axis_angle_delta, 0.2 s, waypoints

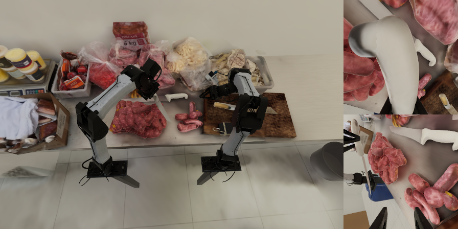R 321 -226 191, 7 84 -54, 40 -52 -76, 36. L 342 45 209, 33 -16 -93, 64 -69 34, 24. Camera -190 -36 915, 49 -2 -87, -4 -100 -1

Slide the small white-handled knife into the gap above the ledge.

right position: -1.0 5.4 1.8; rotation: 0.40 -0.60 0.69 24.5; gripper: 3.6
left position: 1.8 -7.2 0.9; rotation: -0.23 -0.38 0.90 18.7; gripper: 1.4
